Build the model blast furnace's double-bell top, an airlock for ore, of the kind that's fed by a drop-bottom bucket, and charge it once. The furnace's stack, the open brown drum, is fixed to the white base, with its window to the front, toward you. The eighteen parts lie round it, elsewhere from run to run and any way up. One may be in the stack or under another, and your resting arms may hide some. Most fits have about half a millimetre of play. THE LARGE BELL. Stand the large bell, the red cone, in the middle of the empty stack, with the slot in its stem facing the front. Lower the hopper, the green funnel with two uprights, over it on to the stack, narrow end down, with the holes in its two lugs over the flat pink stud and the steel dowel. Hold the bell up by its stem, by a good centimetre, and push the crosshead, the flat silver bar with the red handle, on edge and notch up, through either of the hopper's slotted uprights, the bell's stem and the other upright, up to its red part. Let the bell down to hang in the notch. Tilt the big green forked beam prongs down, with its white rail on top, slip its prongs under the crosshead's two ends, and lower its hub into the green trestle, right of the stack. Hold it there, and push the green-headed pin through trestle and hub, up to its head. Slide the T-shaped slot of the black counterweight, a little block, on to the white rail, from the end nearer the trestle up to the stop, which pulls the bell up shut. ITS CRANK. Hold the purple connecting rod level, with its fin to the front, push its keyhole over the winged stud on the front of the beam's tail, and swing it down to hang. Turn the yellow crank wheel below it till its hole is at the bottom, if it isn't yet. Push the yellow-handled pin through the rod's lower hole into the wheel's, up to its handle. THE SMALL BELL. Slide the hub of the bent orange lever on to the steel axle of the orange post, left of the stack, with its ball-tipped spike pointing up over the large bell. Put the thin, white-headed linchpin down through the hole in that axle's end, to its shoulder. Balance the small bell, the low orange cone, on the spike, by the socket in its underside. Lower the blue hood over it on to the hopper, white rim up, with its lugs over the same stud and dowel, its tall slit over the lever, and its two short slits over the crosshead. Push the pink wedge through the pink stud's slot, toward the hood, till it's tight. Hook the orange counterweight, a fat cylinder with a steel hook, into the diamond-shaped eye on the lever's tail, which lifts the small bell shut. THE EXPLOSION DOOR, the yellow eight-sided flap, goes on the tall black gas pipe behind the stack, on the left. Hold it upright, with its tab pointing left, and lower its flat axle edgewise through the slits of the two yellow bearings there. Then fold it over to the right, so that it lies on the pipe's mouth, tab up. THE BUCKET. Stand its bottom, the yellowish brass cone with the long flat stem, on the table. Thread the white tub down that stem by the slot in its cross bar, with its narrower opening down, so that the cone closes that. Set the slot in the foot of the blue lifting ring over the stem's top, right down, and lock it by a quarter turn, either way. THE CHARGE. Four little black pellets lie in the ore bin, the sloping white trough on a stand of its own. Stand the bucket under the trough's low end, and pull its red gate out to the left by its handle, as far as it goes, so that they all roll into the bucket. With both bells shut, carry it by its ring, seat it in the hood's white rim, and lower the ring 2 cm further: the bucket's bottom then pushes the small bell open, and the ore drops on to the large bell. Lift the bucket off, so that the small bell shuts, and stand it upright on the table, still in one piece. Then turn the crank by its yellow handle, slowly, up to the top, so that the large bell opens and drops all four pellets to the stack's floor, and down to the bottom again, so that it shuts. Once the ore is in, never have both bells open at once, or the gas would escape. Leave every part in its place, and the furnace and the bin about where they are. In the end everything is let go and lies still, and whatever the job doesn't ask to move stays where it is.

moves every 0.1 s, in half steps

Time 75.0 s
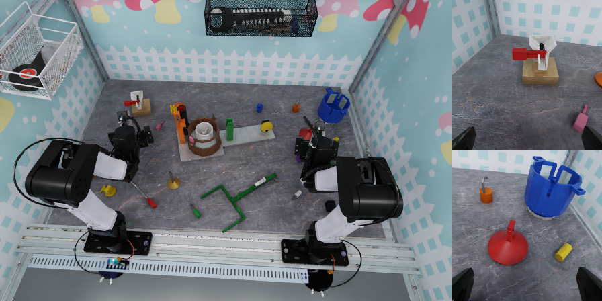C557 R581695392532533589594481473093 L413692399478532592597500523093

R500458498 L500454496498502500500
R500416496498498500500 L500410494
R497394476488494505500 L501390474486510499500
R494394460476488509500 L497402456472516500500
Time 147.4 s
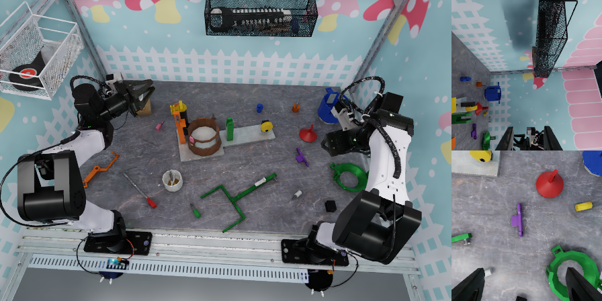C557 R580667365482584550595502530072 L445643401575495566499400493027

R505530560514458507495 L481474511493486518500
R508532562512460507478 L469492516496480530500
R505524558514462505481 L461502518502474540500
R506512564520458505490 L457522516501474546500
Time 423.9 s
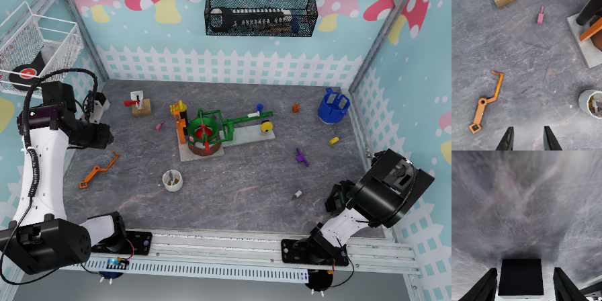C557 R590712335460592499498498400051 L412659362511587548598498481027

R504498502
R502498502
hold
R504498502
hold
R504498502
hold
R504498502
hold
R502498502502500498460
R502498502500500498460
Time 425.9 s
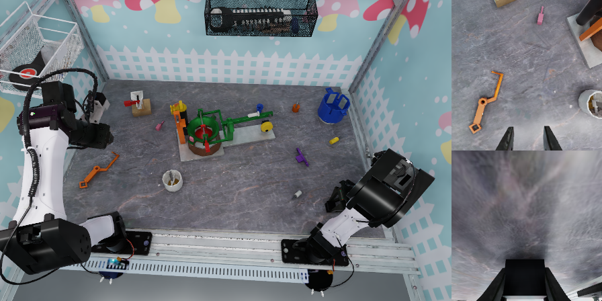C557 R590712335460592499498498400032 L412659362511587548598498481027

R502452502
R488432509510490495490
R471424512518480493490
R449434513522470495490
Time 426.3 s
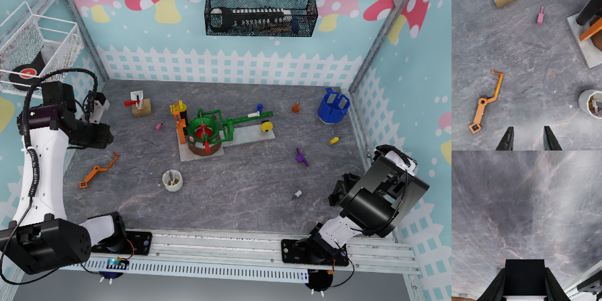C557 R590703338467594503504505400032 L412659362511587548598498481027

R441444517526466497490
R441452523530464496490
R445456527534462494490
R446458529536462494490
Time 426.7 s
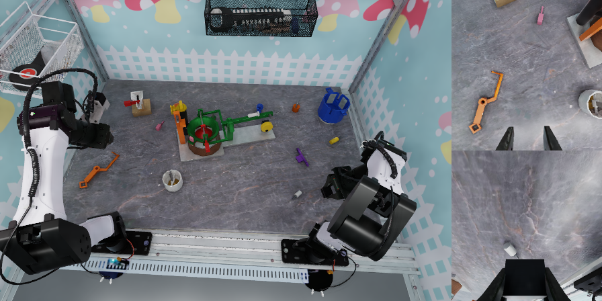C557 R581694342472595511523519405032 L412659362511587548598498481027

R448460531536462494490
R448462531536462494490
R450462535536462492490
R450460539539460490490
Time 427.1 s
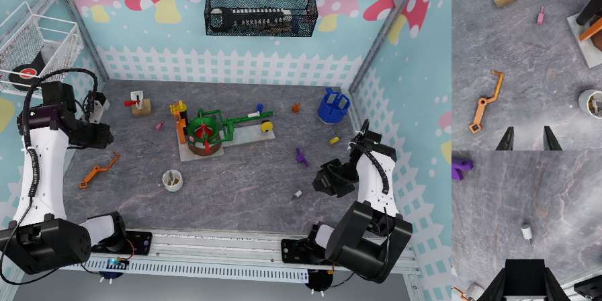C557 R572688345473594520543530415032 L412659362511587548598498481027

R454458543541460490490
R455456547543462490490
R457454551543462490490
R457450555545462487490
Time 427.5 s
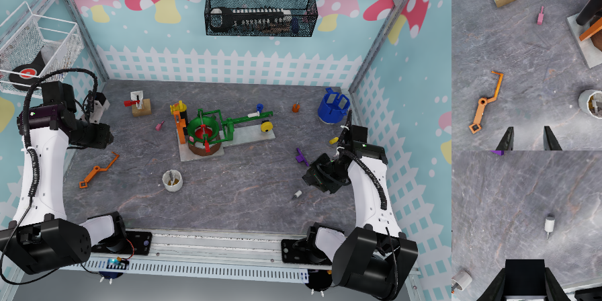C557 R563683347473592529561539431032 L412659362511587548598498481027

R459446556547462487490
R459446560551462487490
R461446562551462485490
R462458564553460485490
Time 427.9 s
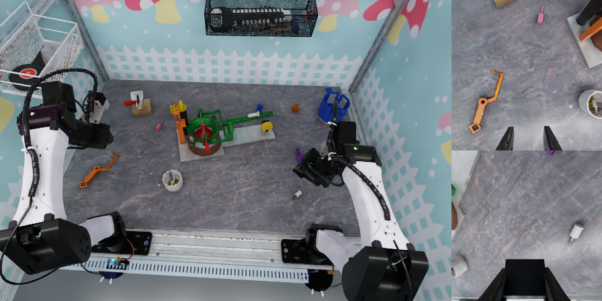C557 R554678351470588538575546452032 L412659362511587548598498481027

R462468564553460483490
R462486566555460485490
R459504562553462485490
R459516562553462485490
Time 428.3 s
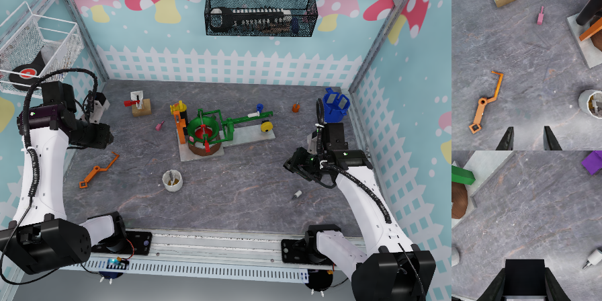C557 R547679354467583546585547476032 L412659362511587548598498481027

R456510567557460485490
R454504571561460486490
R452500573561460486490
R452500575561460486490
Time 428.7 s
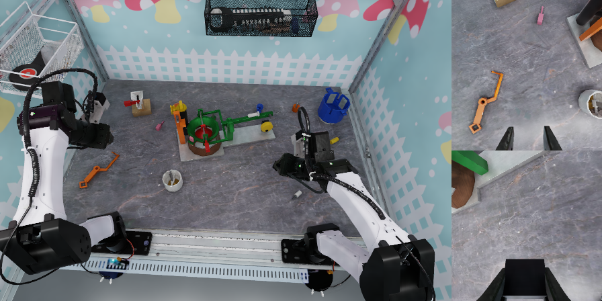C557 R540686357462577552590544502032 L412659362511587548598498481027

R450502575561460486490
R448502573563458488490
R446498571564458490490
R446492571566458490490
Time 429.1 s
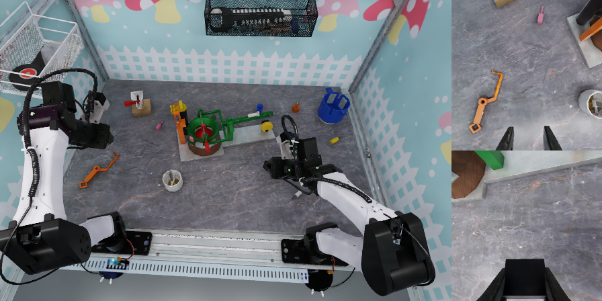C557 R534694362457571556590535526032 L412659362511587548598498481027

R442488571566456492490
R438486568568454494490
R436484566568454494490
R435484562568452496490
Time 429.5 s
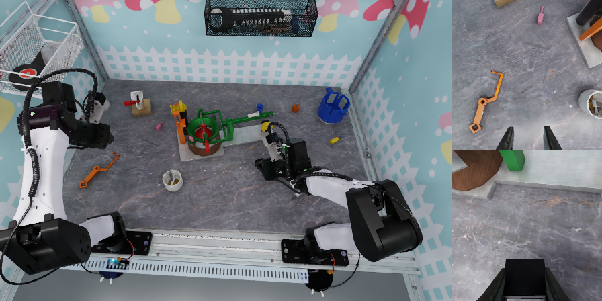C557 R527701366450564558584523548032 L412659362511587548598498481027

R437480560566454496490
R449470549558464501490
R456468541552470503490
R464470534546476503490
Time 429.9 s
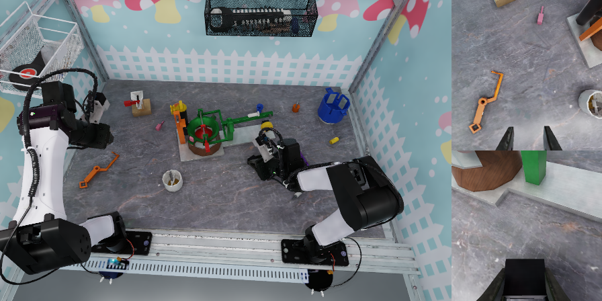C557 R522705371443557559576511564032 L412659362511587548598498481027

R468480528538478504490
R473480520532482504490
R479478517528486506490
R481478515526488507490
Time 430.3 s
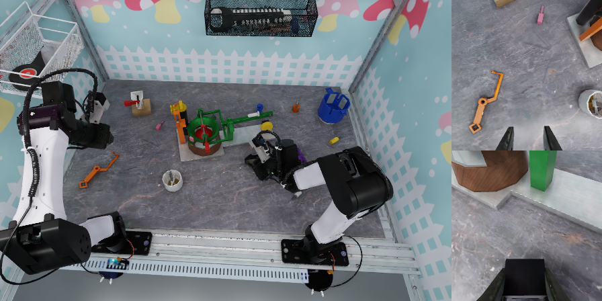C557 R520707373440554559573506568032 L412659362511587548598498481027

R483484513524490507490
R484488509522490505490
R486486509520490507490
R486484509520492507490
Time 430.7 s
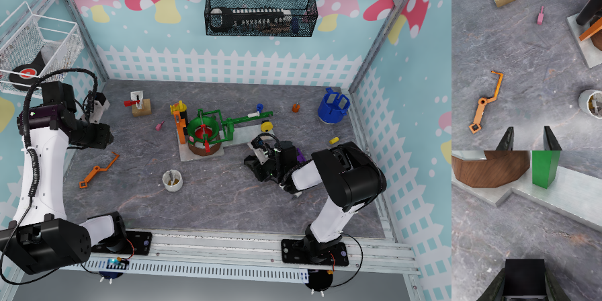C557 R519710373439553559572505569032 L412659362511587548598498481027

R486478509520492507490
R488476509518494507490
R488476507516494505490
R490478507516494505490
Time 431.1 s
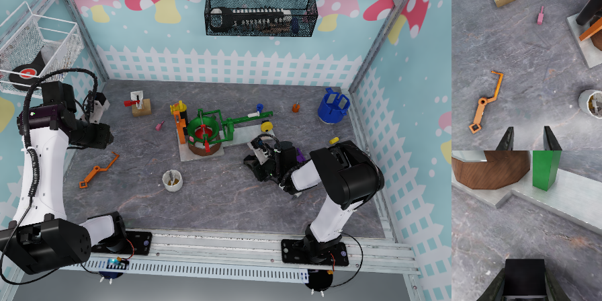C557 R519710373439552560572504570032 L412659362511587548598498481027

R490478507516494505490
R490478507516494505490
R490478507516494505490
R490478507516494505490
R490478507514494505490
R492478506512496505490
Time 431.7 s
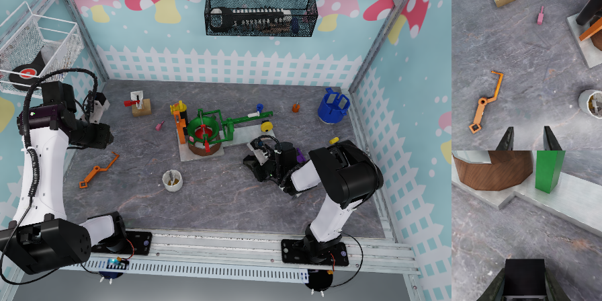C557 R519709373437550560570502571032 L412659362511587548598498481027

R492480508510498505490
R494484506508498504490
R496486506508498504490
R496486504506498504490
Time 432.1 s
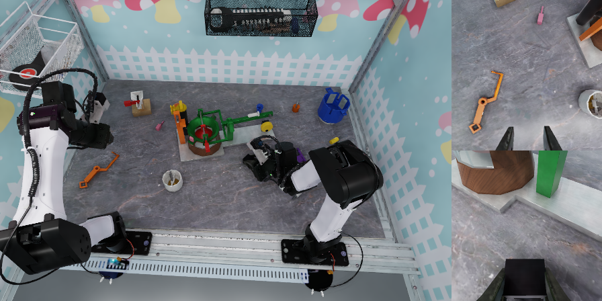C557 R518709373437549560570502572032 L412659362511587548598498481027

R496486506506500504490
R498488506506500502490
R498488506506500502490
R498488506506500502490
R498488506506500502490
R498488506506500502490
R498488506506500502490
R498490506
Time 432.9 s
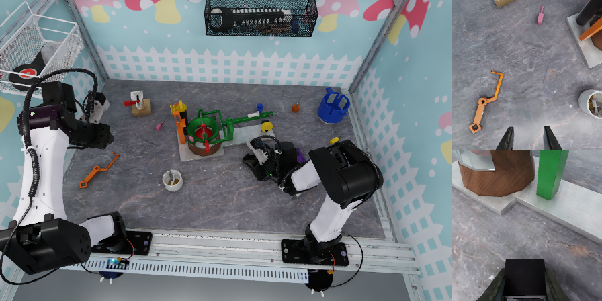C557 R518708373436548561569501572032 L412659362511587548598498481027

R498492504
R500494502
R500496502
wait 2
R502500500496500496490
R504504500492500492490
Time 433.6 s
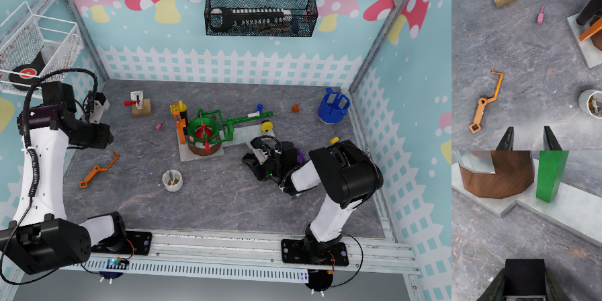C557 R518708373436548560569501572032 L412659362511587548598498481027

R502510500492502492490
R500506506496502494490
R501498510
R501496512
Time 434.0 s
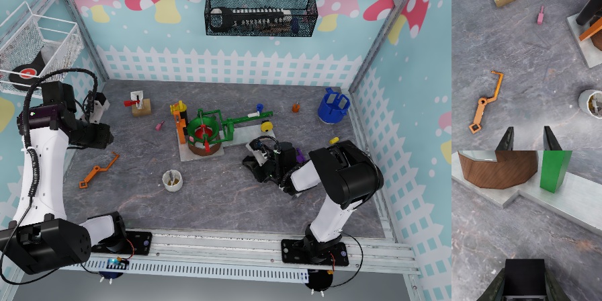C557 R518710372437551559569502573032 L412659362511587548598498481027

R501496512
R501496512
R501496512
R501496512
R501496510
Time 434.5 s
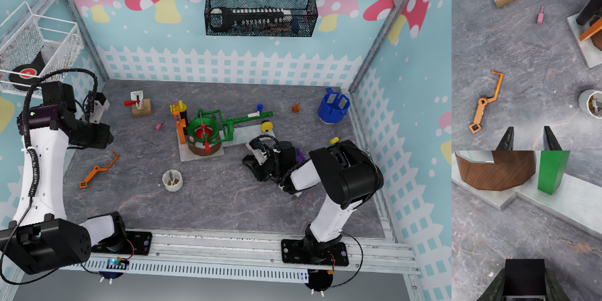C557 R518710373438551559569501572032 L412659362511587548598498481027

R500498506
hold
hold
hold
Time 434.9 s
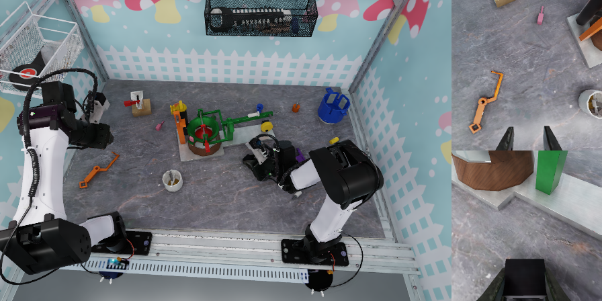C557 R518710374438552559570501572032 L412659362511587548598498481027

hold
hold
R500498502502500502528
R500498500502500502528
R500498500500500502525
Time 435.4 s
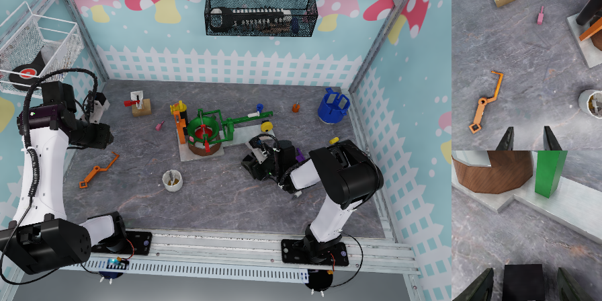C557 R518709374438550560570500572058 L412659362511587548598498481027

R502504496
R502506496
R502508494
R502508494
R504508494
R504510492
R504510492
R504510492
R504510492
R504510492
R504510492
R504508492
R502508492
R502508492
R502508492
R504508492
R504508494
R513496483 L528510498504506498500
R524484473 L558520495508510496500
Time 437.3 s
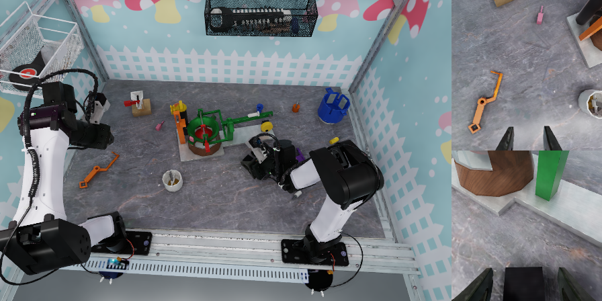C557 R518708374437550560569500572059 L413661362512587547598498479027

R532474464 L574528494512514495500
R540468464 L578522498516510495500
R542472460494500496500 L572518506520506495500
R542480456490502495500 L571518512520504493500
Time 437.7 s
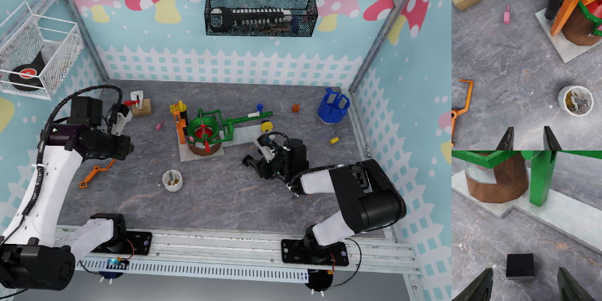C557 R523699371438547563570499571059 L428667359520585548594496467027

R552480455482508493500 L569518514522502493508
R561482454475516489500 L569516516522502491508
R572480458469522488500 L571514516524502491505
R572474462467526488500 L571512518524502491500
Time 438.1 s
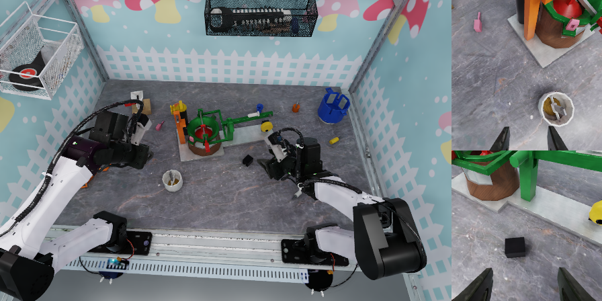C557 R532691366444551565576500565059 L440672358527582551591495459034

R576472466465530486500 L571510518524502491500
R578476463465530486500 L571510518523500489500
R580478461463532486500 L573508520525500489505
R582478459463532486500 L577510520525502487505
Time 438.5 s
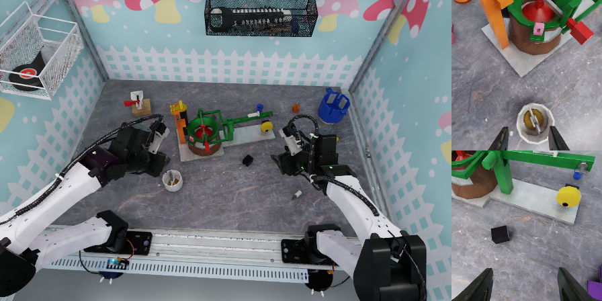C557 R543682365456560567585503553059 L453678357533577554587496452037

R580474459463532486500 L579508520523502487500
R578470457465530486500 L581510519523502487500
R576468458467530486500 L585508519525504485500
R570470458469528488500 L581506519525504485500
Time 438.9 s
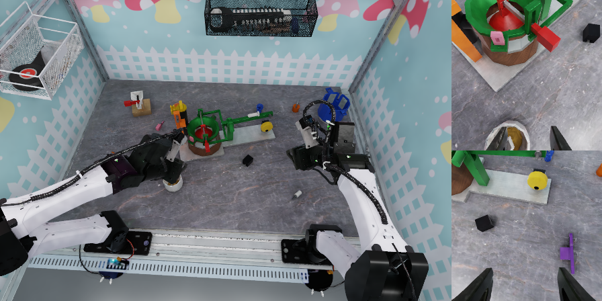C557 R554674363470569565592504538059 L465683356539573556583497445038

R566472458471526488500 L583504519525504483507
R562474458471524490500 L589502517525504481507
R558478463473522490500 L587500515525504481500
R554480465473520491500 L589500513525506481500
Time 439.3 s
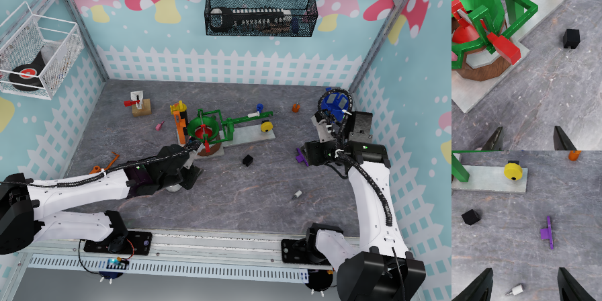C557 R563667360481576562597503526059 L478689356546568557579498439044

R550482465475520491500 L591498515525506481500
R546482467477518491500 L591498513525506481500
R540484470479516491500 L591502517523506481500
R538484472480514493500 L589504521523506481500
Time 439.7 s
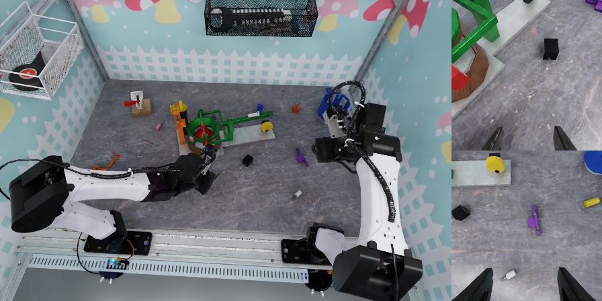C557 R569662358489581558599502517059 L491694356552563559575500434044

R535486476482514493500 L586502525521506481500
R533488476484512495500 L584500535519506481500
R527492476486510495500 L583494545519504481500
R525494479488508495500 L581486549517504481500
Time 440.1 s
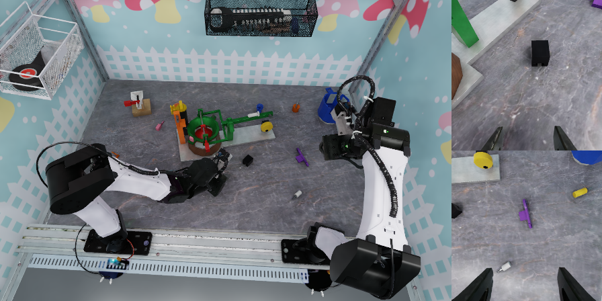C557 R574660357493583555599501511059 L500703359554560559573502432044

R517496483488506495500 L573480546515504481500
R513498485490506497500 L561478545513502483500
R511498487492504496500 L550482539511500485500
R511500487492504496500 L542486534509500487500
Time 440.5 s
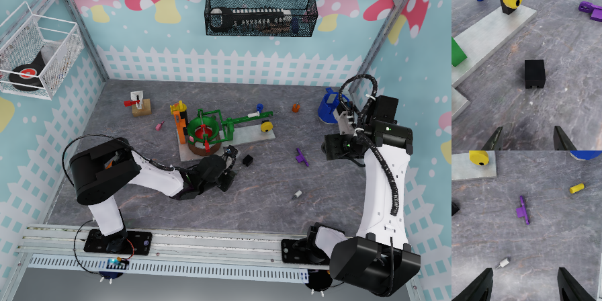C557 R575659356495585553600500509059 L507704365556556560573501431044

R511498489494504496500 L531484524507502490500
R510500491494504498500 L527482522507502490500
R508500492494502498500 L527482520508502492500
R508500492494502498500 L531486522508500492500
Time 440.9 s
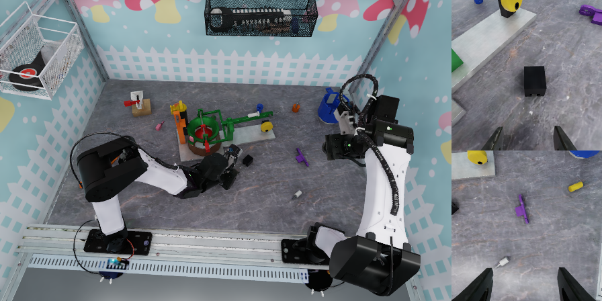C557 R575659355495585552600500509059 L509705367557555560572501431044

R508500492 L529490522506500492500
R508500492 L525488519506500492500
R506500492 L521486517506500492500
R506500494 L523484517506500492500
